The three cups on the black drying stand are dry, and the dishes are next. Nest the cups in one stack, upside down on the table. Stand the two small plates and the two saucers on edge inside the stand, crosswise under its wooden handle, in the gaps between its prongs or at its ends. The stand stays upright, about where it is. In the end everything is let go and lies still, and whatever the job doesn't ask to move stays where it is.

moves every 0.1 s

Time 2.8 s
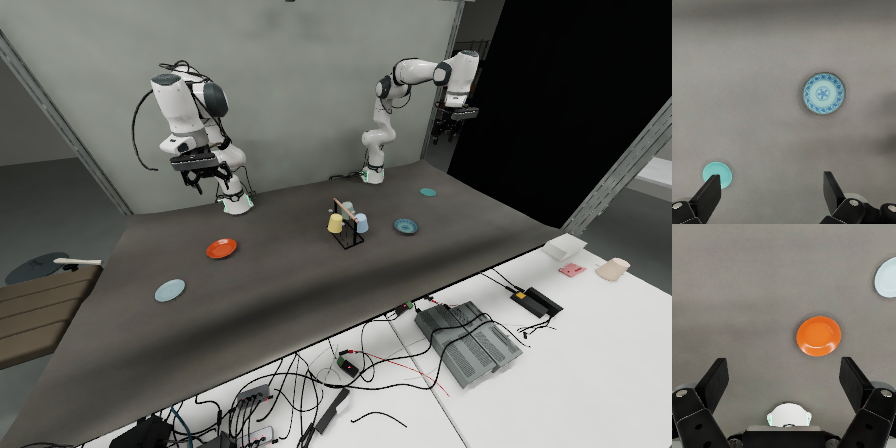C539 R390603424499600507406501465088e344539530 L635590519501600505406503467088e590540624

R505502503500502500488 L494503500499502501488
R511505505500504500488 L489506500499504501488
R526512513500510500489 L472516499497511503489
R541519520500515500500 L456524498496517505500
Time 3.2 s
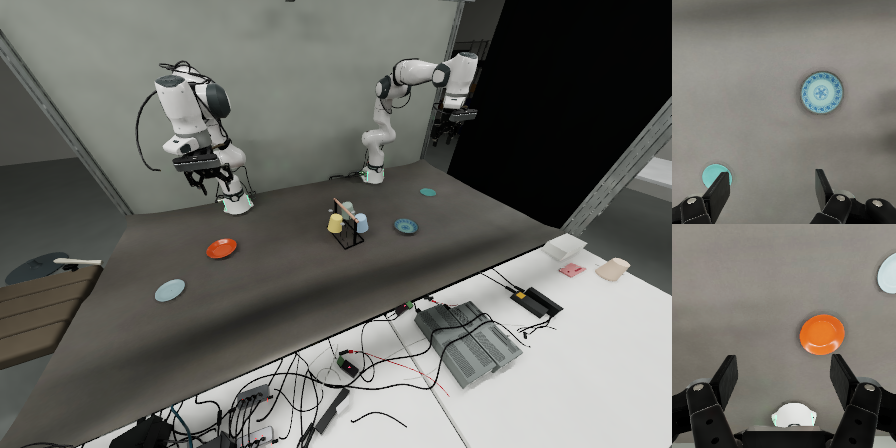C539 R392604425499600507405501469076e345539530 L632593517501600505404502472076e589540625

R558527528500521499500 L436534500493523508500
R569531534500524498500 L423539504492527510500
R574534537500527498500 L417542507490529510500
R575534538501528498500 L416543510490529509500
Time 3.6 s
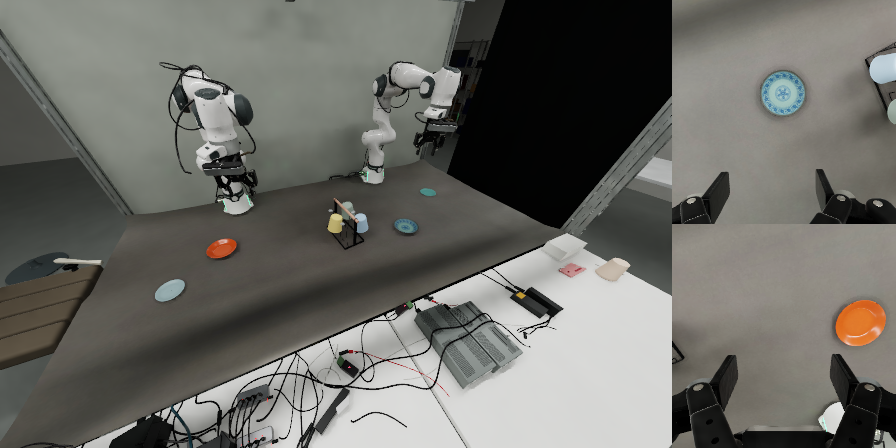C539 R412613435499600507400500492076e348539531 L612604514492600499400492498076e585538630

R574534538501529498500 L417543511489529509500
R574534536501529497500 L418542511488530509500
R574534535502529497500 L419542509487530508500
R574535536502529497500 L420542508486529508500
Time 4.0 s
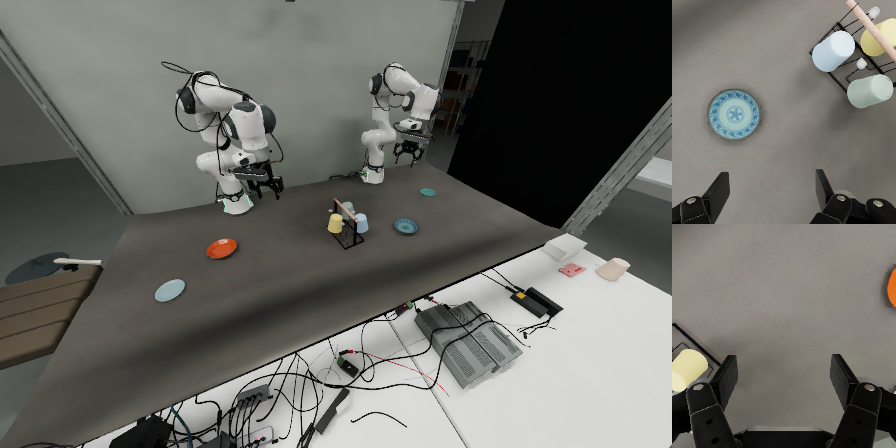C539 R434624446502600506402501520076e352540530 L588618514483598493406485530076e581536637

R574534536502529497500 L420542508485529507500
R575534535503529498500 L420541507485529507500
R576534536503529498500 L421540507484528506500
R576533535503529498500 L422539506484528505500
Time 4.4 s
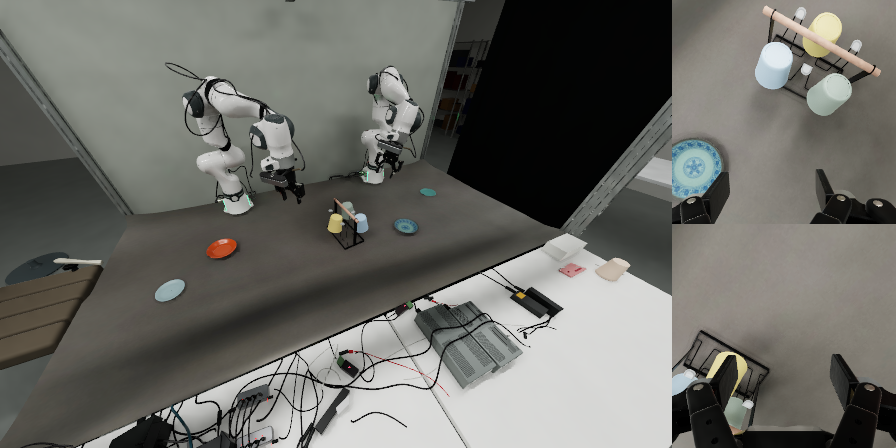C539 R455635457505600507412501547076e360543526 L563632514473595486420486558076e579536639

R578531533503529498500 L423539506483527505500
R580530531503529498500 L423539505483527505500
R580530529503529498500 L430537503484525504500
R580531528503529499500 L437536501485523503500
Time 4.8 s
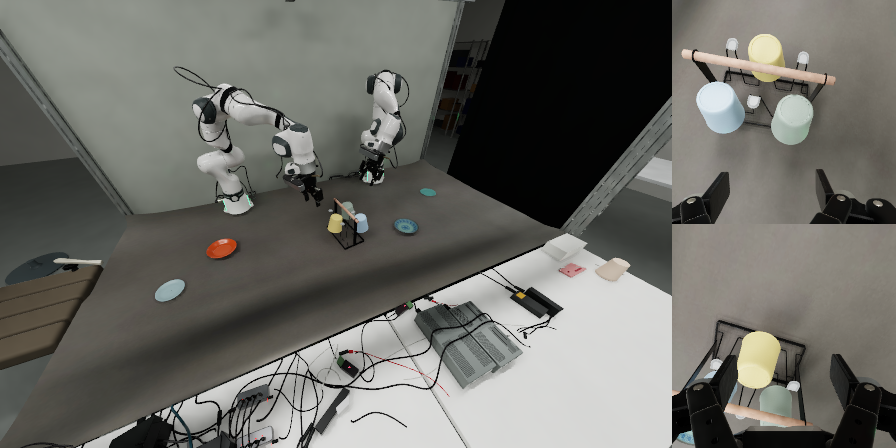C539 R477645469509599508429500571076e370548522 L541643516464591480440494579076e577536638

R574529524503526499500 L453528498489517502500
R568526520502524500500 L467520497491512502500
R553518511501518500500 L482510497495507502500
R539512505499513500500 L491503498496503501500
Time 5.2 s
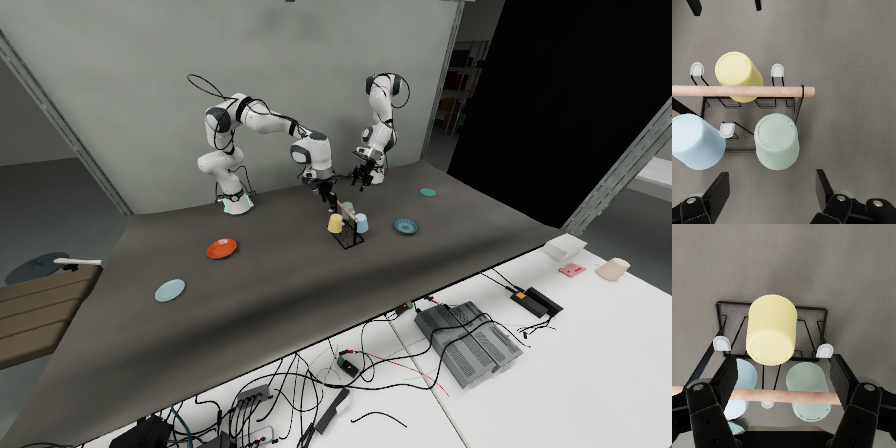C539 R495654478511599510446497584076e381555519 L531650515460589478450499587076e575537633

R524504497498508500500 L496498498497501501500
R513499493498505500500 L496496499
R507495492498503500500 L496497500
R505495493498502500500 L496497500
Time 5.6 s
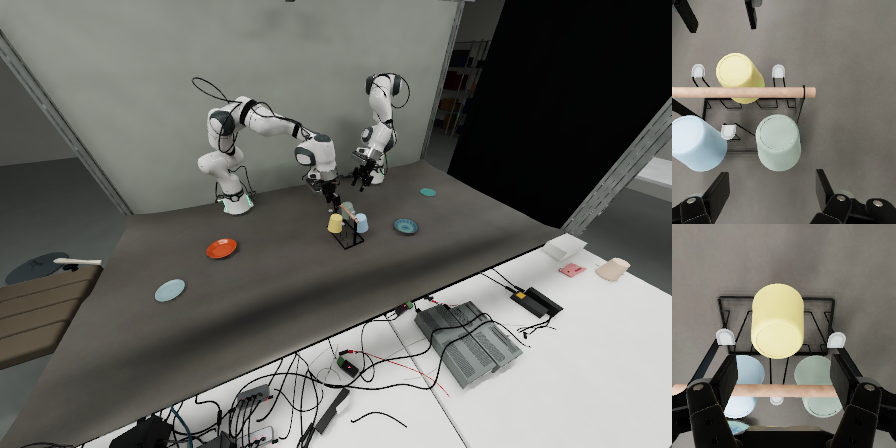C539 R498655478511599510450497586076e384557518 L531650515460589477451500587076e575537633

R504496495 L496497501
R504497496 L497498501
R503498497 L499499502
R503499498 L501499502
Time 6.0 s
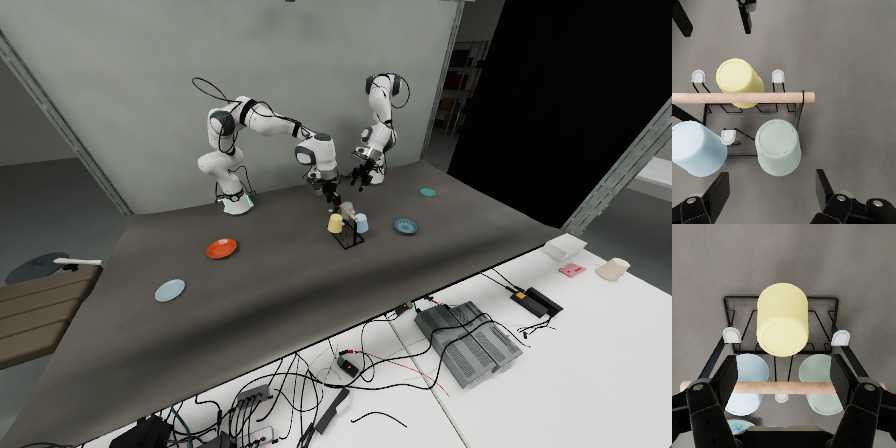C539 R499654477512599508451499587076e384558518 L530650515459588476451501587076e575537633

L502499502
L501499502
L501499502
L501498501
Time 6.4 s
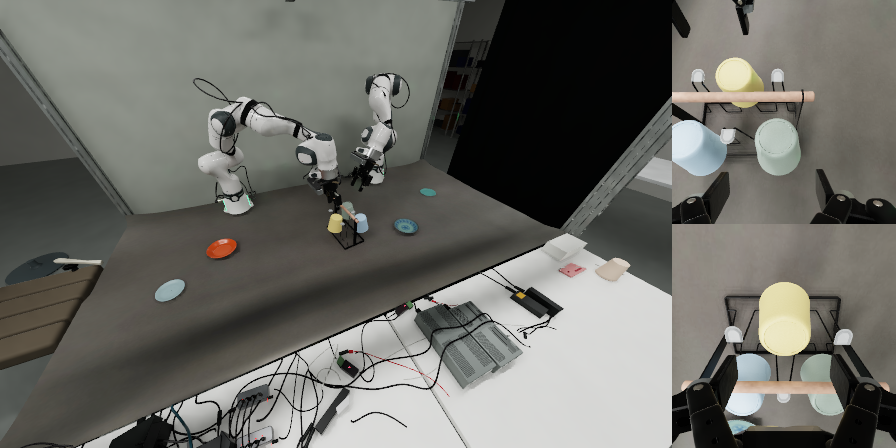C539 R500654477511599508451499587076e385558518 L530650515459588476451501587076e575537633

L501499501
hold
hold
hold
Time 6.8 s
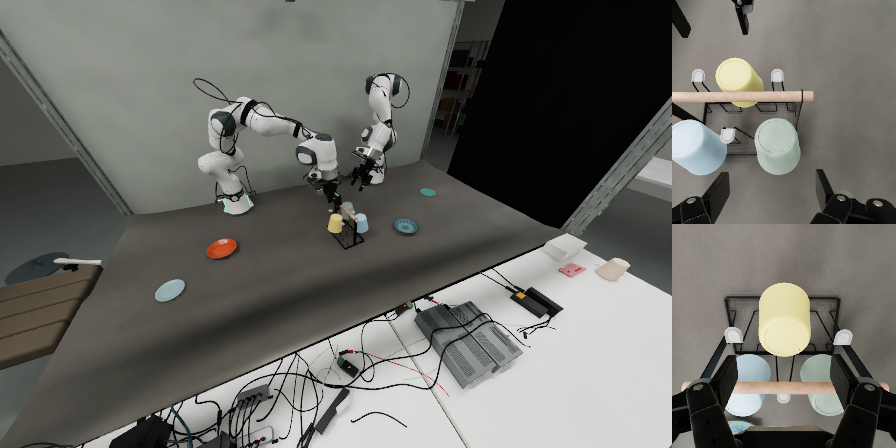C539 R500654477511599508451498587076e385559518 L530650515460588476451501587076e575537634

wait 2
R500504501
R501509501
R503523502
R505536502
R508546502500501500500
R509552502
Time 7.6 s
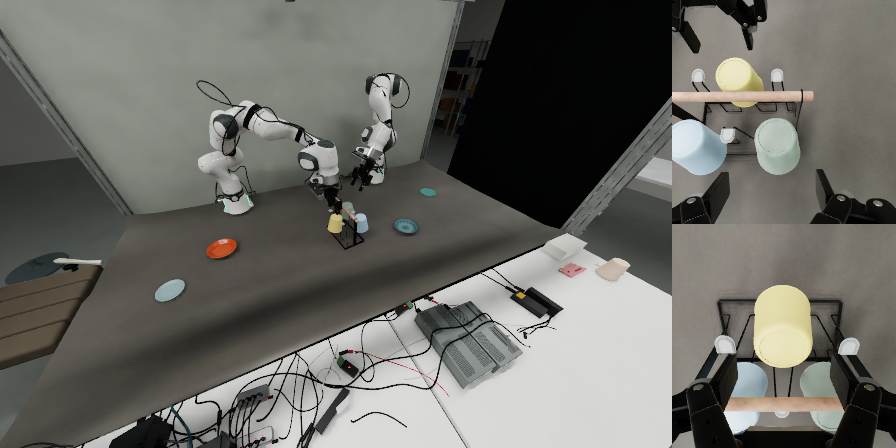C539 R500663478510599509451497587076e388561517 L530650515460588476451501587076e575537634

R508549502
R507543502
R505531501
R504520501
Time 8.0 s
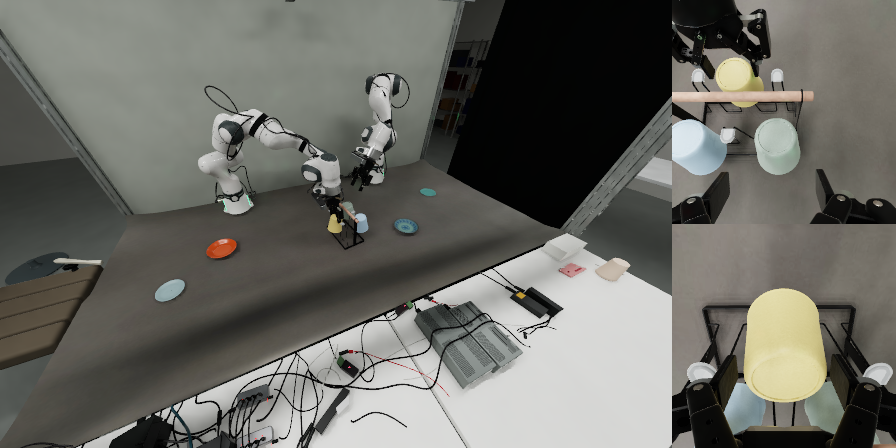C539 R502676479509599509451496587076e392566515 L530650515460588476451501587076e575537634

R502510500
R502503499
hold
hold
hold
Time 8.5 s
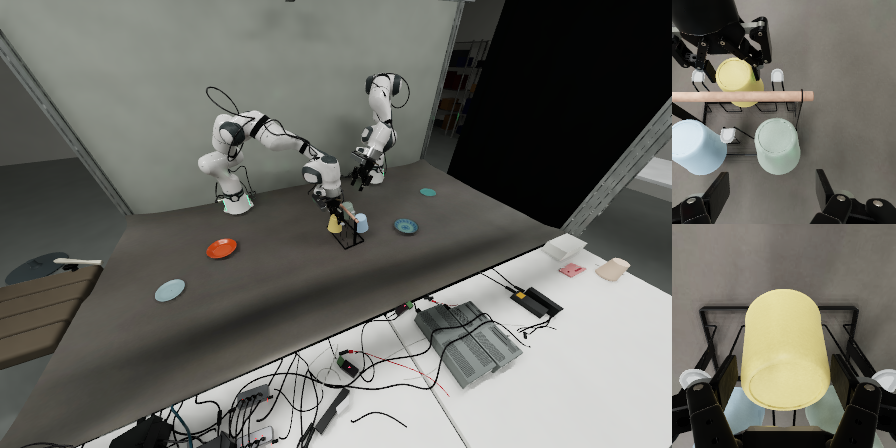C539 R502677479509599509451496587076e393567515 L530650515460588476451501587076e575537634

R501500499499501498460
R500500499499501498460
R499500499499500499460
R496501501500500500460 L500500500
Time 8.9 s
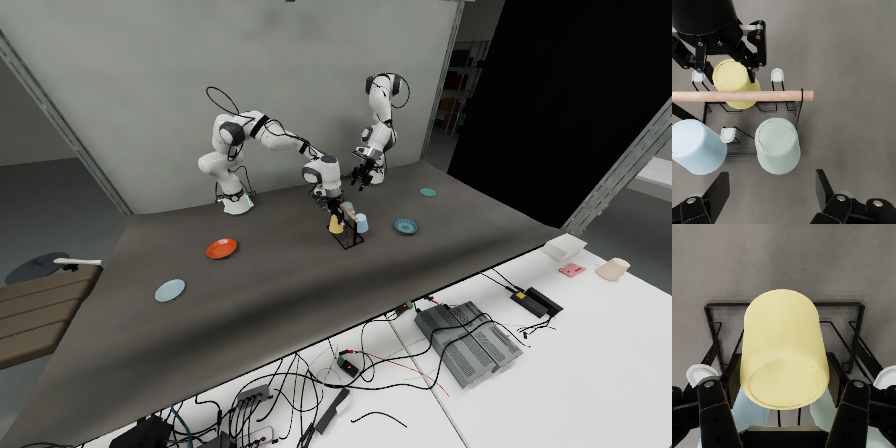C539 R504677478511599508452498588067e393567515 L530650515460588476451501587076e575537634

R496501502500500500460
R496501502500500500460
R495501502
R495501502
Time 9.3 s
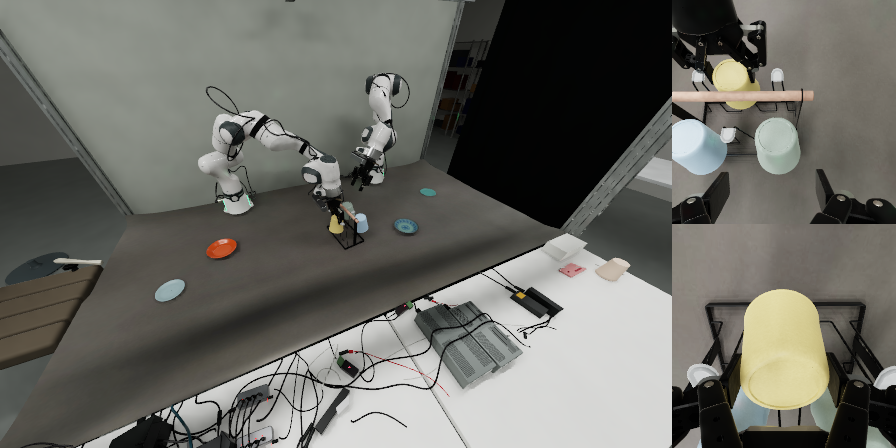C539 R504677478512599508452499588067e392567515 L530650515460588476451501587076e575537634

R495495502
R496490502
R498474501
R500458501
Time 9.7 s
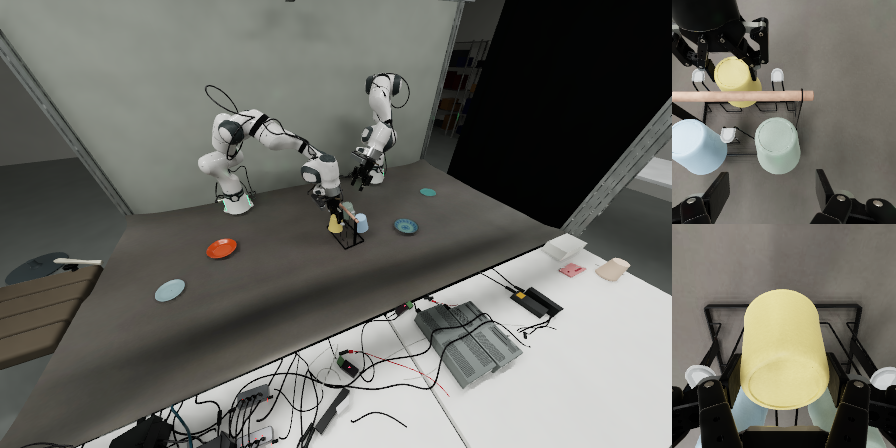C539 R503676479511599508452499588067e391565515 L530650515460588476451501587076e575537634

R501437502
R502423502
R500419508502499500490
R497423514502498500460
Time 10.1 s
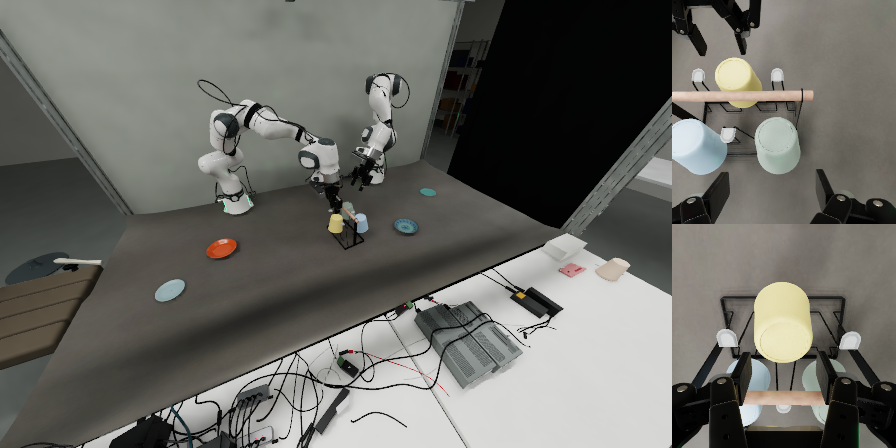C539 R501657479510599506451500587051e386559519 L530650515460588476451501587076e575537634

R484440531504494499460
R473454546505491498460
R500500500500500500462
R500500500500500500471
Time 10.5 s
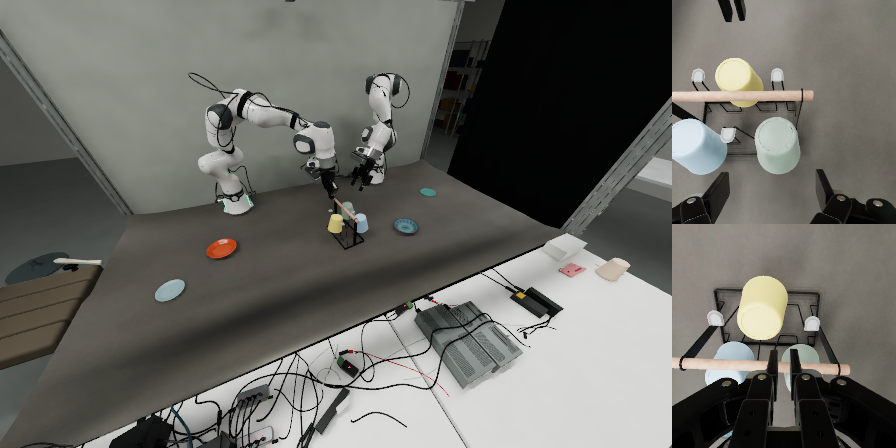C539 R496645485510599506449500586006e380553523 L530650515460588476451501587076e575537634

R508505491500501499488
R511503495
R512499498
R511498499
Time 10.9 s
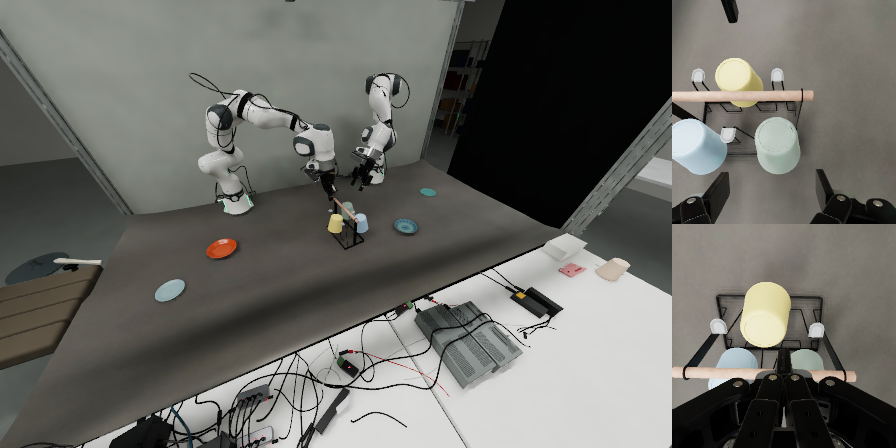C539 R496647483510599506450500586000e381553523 L530650515460588476451501587076e575537634

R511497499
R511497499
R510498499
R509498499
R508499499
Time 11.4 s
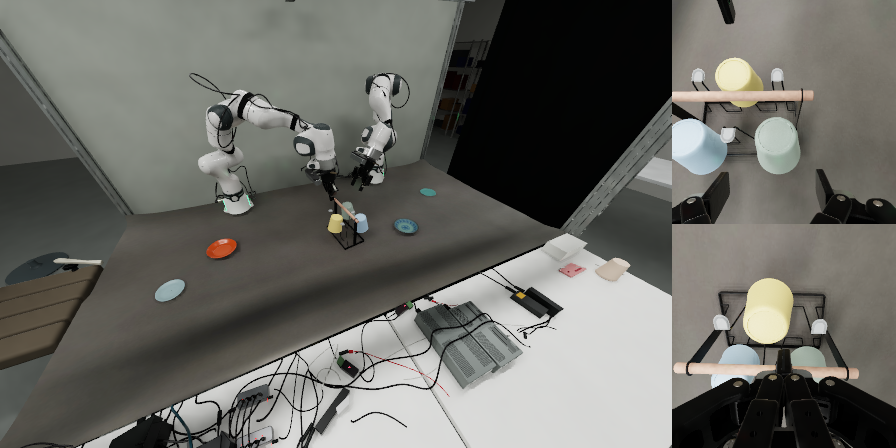C539 R497646483511599506450500586000e381553523 L530650515460588476451501587076e575537634

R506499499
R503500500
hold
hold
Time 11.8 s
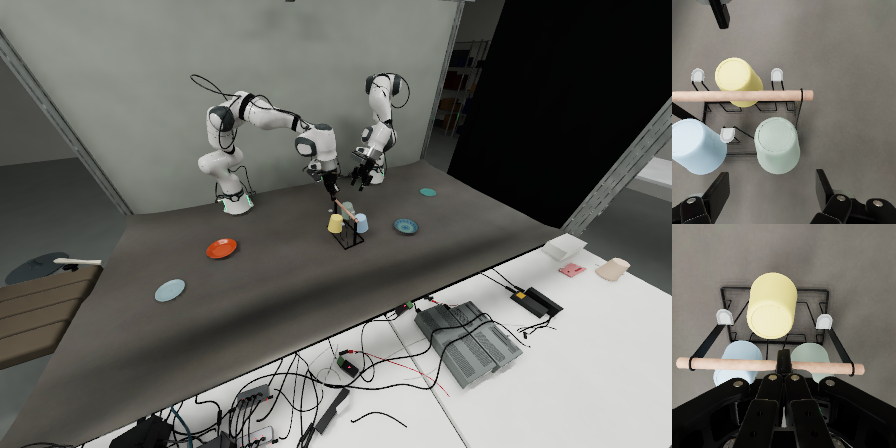C539 R499647483512599506449501586000e382554522 L530650515459588476451501587076e575537634

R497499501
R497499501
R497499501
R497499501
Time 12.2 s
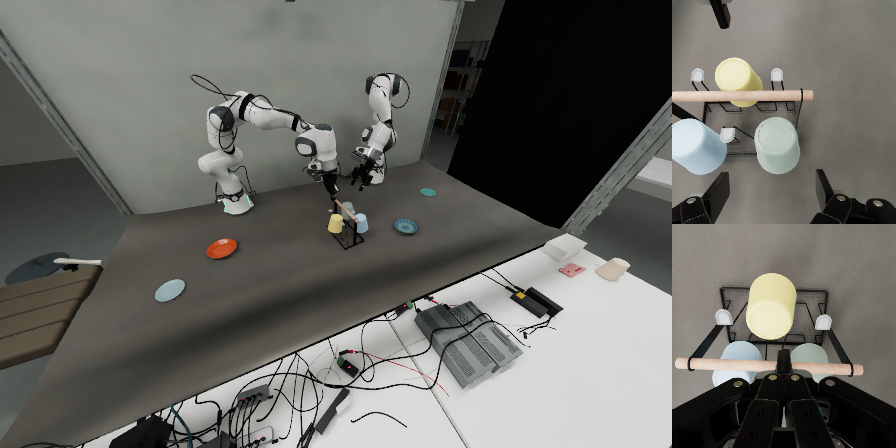C539 R499647483511599506449500586000e382554522 L530650515459588476451501587076e575537634

R498499500
R498499500
hold
R499499500500500500540
R499498500500500500540
